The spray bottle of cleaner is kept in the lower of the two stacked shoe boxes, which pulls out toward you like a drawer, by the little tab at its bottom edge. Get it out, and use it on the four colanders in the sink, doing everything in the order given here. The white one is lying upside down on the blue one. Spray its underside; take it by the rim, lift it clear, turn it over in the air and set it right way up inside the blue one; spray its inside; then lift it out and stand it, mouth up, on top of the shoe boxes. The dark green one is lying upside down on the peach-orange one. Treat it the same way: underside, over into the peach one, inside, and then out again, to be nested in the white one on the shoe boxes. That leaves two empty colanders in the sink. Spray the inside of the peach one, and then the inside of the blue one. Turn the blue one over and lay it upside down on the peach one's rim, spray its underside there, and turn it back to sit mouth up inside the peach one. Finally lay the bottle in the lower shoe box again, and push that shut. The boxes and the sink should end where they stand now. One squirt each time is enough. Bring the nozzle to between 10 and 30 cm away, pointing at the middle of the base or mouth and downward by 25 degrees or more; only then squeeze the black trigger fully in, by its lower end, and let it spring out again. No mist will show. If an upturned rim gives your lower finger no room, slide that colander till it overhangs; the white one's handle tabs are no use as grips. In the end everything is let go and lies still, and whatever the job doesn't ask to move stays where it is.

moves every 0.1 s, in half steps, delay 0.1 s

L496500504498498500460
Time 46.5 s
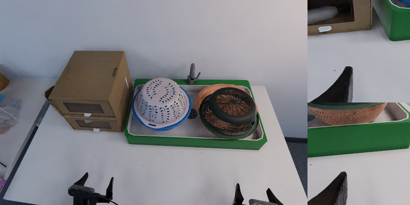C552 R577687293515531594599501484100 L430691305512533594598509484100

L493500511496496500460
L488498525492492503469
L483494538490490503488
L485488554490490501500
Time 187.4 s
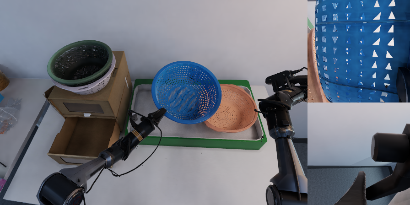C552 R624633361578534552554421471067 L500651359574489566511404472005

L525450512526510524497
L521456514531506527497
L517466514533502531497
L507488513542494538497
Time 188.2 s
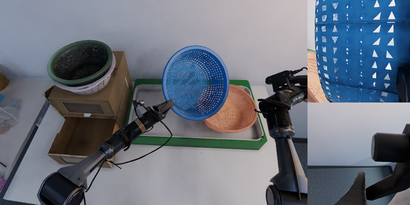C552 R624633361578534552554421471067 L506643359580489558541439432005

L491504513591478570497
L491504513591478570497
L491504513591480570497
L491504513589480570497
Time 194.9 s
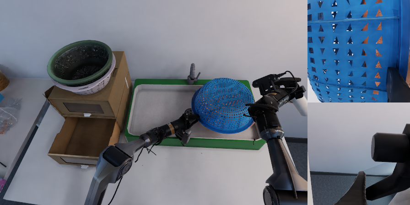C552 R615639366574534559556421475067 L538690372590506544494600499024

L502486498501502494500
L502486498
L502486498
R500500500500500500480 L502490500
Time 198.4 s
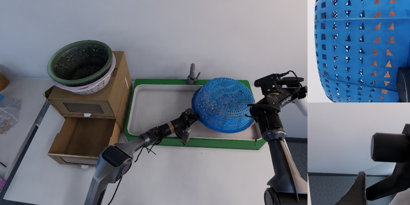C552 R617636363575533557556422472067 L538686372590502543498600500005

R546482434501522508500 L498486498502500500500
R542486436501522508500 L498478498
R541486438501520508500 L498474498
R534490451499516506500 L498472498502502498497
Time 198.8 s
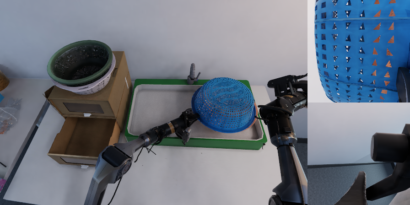C552 R624631353580534549555425463067 L538686373590503544497600499005

R528494457499514506500 L500472496
R525498464499512506500 L500472496503502494497
R521496466498510504500 L500470498503502494497
R519496470498510504500 L500470498503502494497
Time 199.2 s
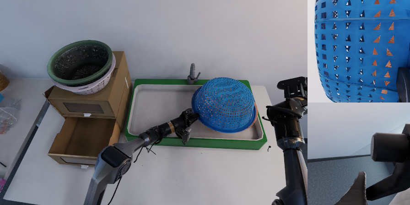C552 R627629347582536545554426459067 L538685372590503543497600499005

R518498474498508504500 L500468498503502494497
R514502479498508504500 L500468498503502494497
R514500481498506504500 L500468498503502494497
R514498479498506502500 L500470498506502495497
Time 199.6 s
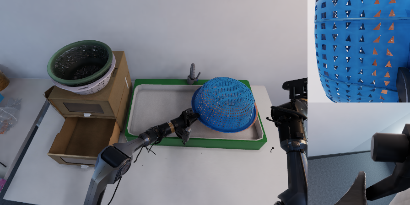C552 R629629345583536543554427458067 L538685372590503543497600498005

R514498479498508502500 L500472498506500495497
R511500483498506502500 L500474498504500496497
R509502487498504502500 L500482500
R507502491 L500490500
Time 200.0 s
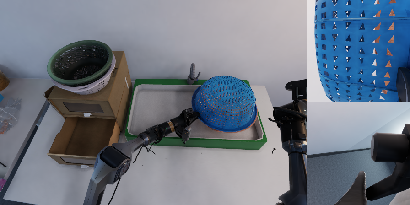C552 R630628343583537541553428456067 L538682372590502543498600500005

R505504493 L500496500
R506506495
R506506495
R506506495
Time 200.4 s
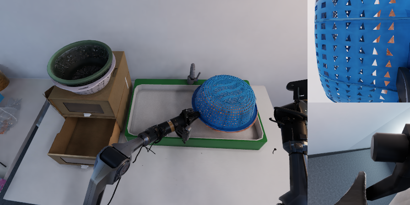C552 R630628342583537541553428456067 L538682372590501543499600500005

R504504498
hold
hold
hold
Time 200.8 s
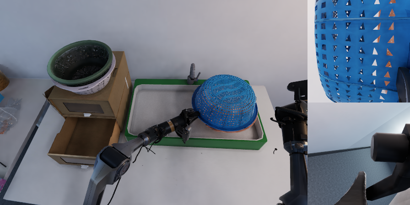C552 R631628342583537540554428456067 L538681372590501543499600500005

hold
L506490497500498498497
L510478495497494494497
L519450488493486487497
L529426483486478483497
L532412481480474480497
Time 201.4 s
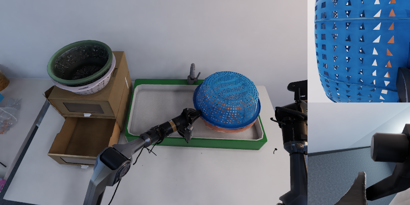C552 R631628342583537540554428456067 L541674371587495548506600499005

L532406479476472478497
L526410480474474476497
L520410482472476474497
L515424485469484473497
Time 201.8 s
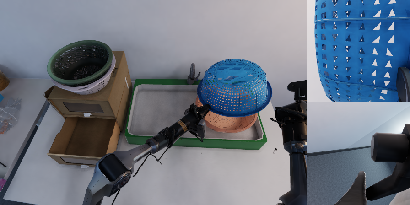C552 R631628342583537540554428456067 L546658367578490562522597488005

L509438487467490473497
L507460491465496473497
L505474493465500473497
L506490495457506466497
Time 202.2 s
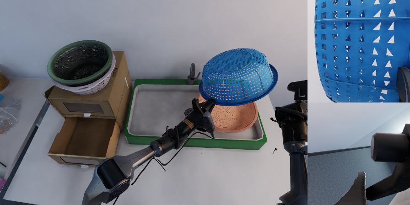C552 R631628342583537540554428456067 L547649366572488568539588474005

L504498496450510456497
L504500496437514443497
L504500496428516434497
L506500495421518429497
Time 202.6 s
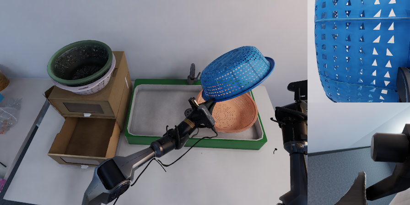C552 R631628342583537540554428456067 L547648366571489569563554444005

L506500495419518425497
L506500495419518425497
L506500495419518425497
L505500493421520427497
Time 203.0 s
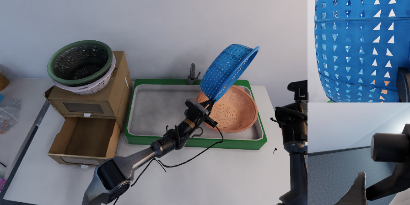C552 R631628342583537540554428456067 L547649366571489569570501429005

L505502493421520427497
L505502493421520427497
L505502493423518429497
L507502493430518436497
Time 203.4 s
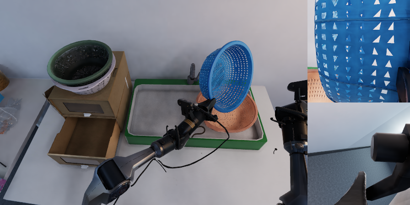C552 R631628342583537540554428456067 L548649366571489569552441438005

L507502493439516443497
L509502493450512454497
L511504491461506463497
L517508488467500469497
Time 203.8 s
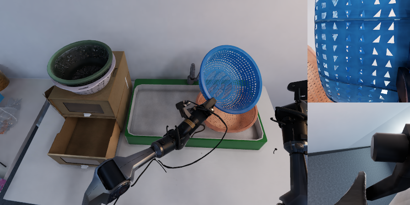C552 R631628342583537540554428456067 L548648365571489570526412460005

L523514488467496471497
L529520485469490473497
L533526485470484475497
L536534481472478480497
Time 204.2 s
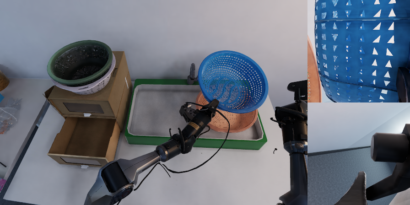C552 R631628342583537540554428456067 L552650363565491576510403480005

L536538477472476482497
L534558475473474488497
L534574473473474490497
L524562482484482497497
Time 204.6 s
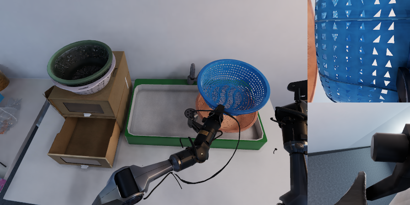C552 R631628342583537540554428456067 L557656359551497586499400497005

L517570488492492503497
L512576497501500506497
L510572499505504506497
L512576497507506507497
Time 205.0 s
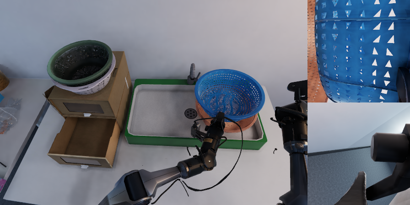C552 R631628342583537540554428456067 L557666358546501589496400503005

L512572497505506508497
L510562499505506508497
L508548499505506508497
L508540499507504507497
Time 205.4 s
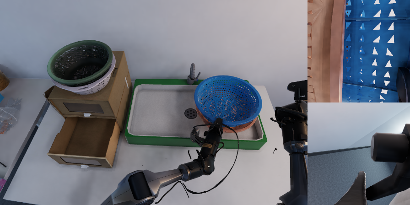C552 R631628342583537540554428456067 L558675357547501588497400503005

L506536501507504507497
L506532501505504508497
L506534501505504508497
L504534502505504510497
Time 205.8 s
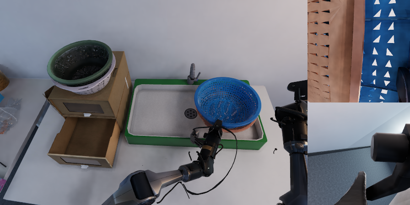C552 R631628342583537540554428456067 L558678357547500588496400502005

L504536502505504510497
L504536502503504510497
L504530502503504508497
L502524502503504508497
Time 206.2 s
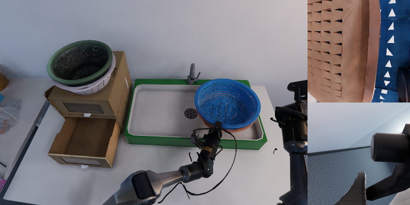C552 R631628342583537540554428456067 L559681357547500588497400502005

L502520502505504508497
L502518502505504508497
L502516502505502508497
L502516504505502510497
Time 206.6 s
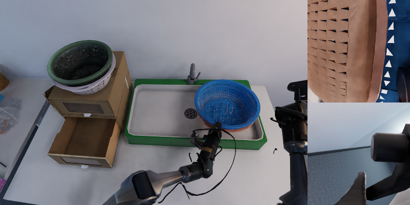C552 R631628342583537540554428456067 L559681357547500588497400502005

L502514502503502508497
L502510502503502506497
L502508500
L502506500
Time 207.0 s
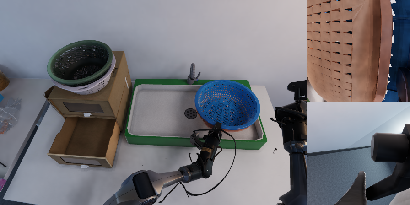C552 R631628342583537540554428456067 L559682357548500588499400500005

L500504500
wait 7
L502502500498500500515
L502502500500500500515
L500502500500500500511
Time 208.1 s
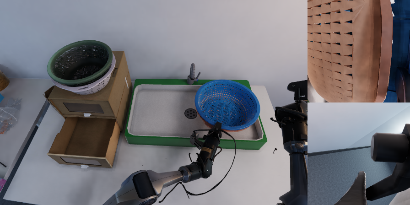C552 R631628342583537540554428456067 L559683358548500588500400499017

hold
L502502498
L502502498
R484504501503500506500 L495502484
R470510503505498510500 L488504473
R444518505508496519500 L480502454
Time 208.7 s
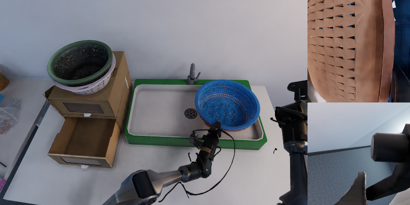C552 R630629342583539540554428456067 L557684357548501588501400500018

R422524509514494525500 L476494438
R420522507514494527500 L478490440
R418522503516494527500 L475486446505502506540
R414524504515494529500 L470482453507502515540
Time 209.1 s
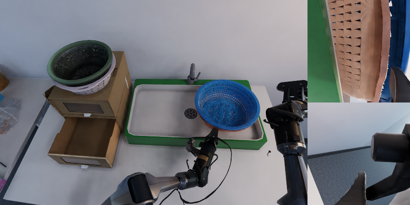C552 R618632344576546545564439454067 L553684348548501588502400500032

R410526502517494531500 L466482455512500521540
R408526502517492533500 L466480461514500525524
R406526502515492533500 L471482466515500529512
R406524502515492533500 L471484472515500529500
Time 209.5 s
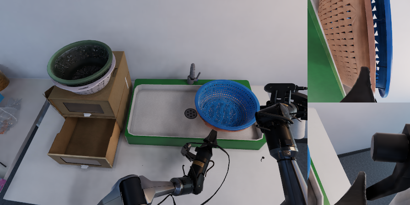C552 R604636345566554552575454452067 L547682342548503588515401494075

R406524500515494533500 L472484476515500531500
R406524500515494533500 L472484478515498529500
R408522500515494533500 L472484480515498529500
R406520500513494533500 L472486480513498529500
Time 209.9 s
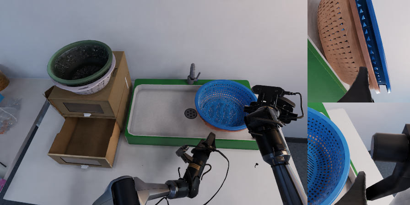C552 R590640346555560558583471452067 L543680339548504588531406487075

R406520500513494533500 L472486482513498531500
R405520498513494533500 L472486482513500531500
R405520498513494533500 L472486482513500531500
R405516498513494533500 L472488484513500529500
